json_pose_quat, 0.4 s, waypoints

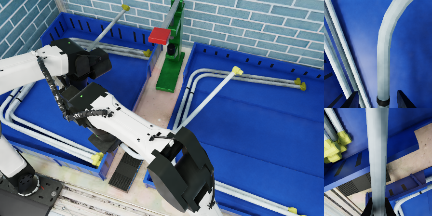R 179 59 128, 13 -8 -99, 90 -40 15, 13. L 255 245 128, -6 34 -94, 90 -39 -20, 48. Camera -63 -160 800, 50 17 -85, 29 -96 -1
{"right": {"position": [0.179, 0.059, 0.128], "rotation": [0.071, 0.836, 0.544, 0.032], "gripper": 0.013}, "left": {"position": [0.255, 0.245, 0.128], "rotation": [0.163, -0.830, -0.528, -0.069], "gripper": 0.048}}

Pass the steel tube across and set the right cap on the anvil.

{"right": {"gripper": 0.000}, "left": {"position": [0.261, 0.247, 0.133], "rotation": [0.154, -0.831, -0.527, -0.089]}}
